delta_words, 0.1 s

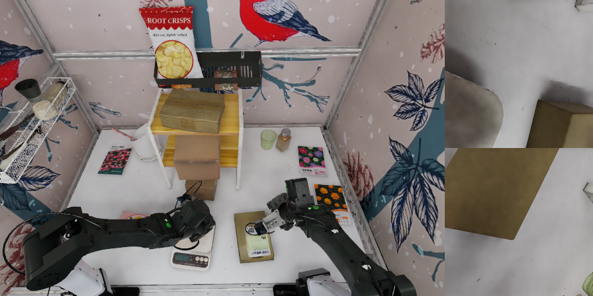R 169 780 384, -28 83 48, -49 -56 67, 46. L -45 810 354, 48 75 46, 70 -64 32, 0. Camera 876, -1 76 65, 100 1 0

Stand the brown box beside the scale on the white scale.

R right 1 down 2 near 4 tipnear 1 tipleft 1 L right 7 up 1 near 3 cw 2
